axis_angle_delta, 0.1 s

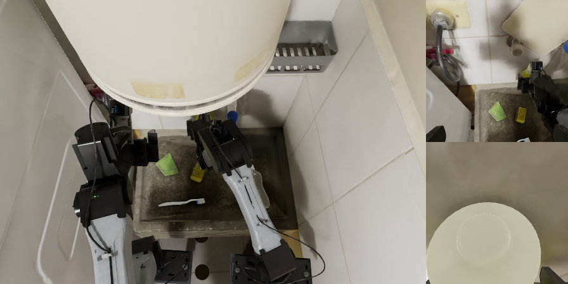R 535 58 115, 90 8 -42, 9 -100 0, 80. L 273 201 478, 83 0 -56, 1 -100 1, 92. Camera -42 4 1097, 44 1 -90, 6 -100 1

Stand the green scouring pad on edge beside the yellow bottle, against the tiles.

right position: -0.6 0.1 0.1; rotation: 0.00 0.07 1.00 0.4; gripper: 8.1
left position: 0.0 0.0 0.0; rotation: 0.08 -0.96 -0.26 0.1
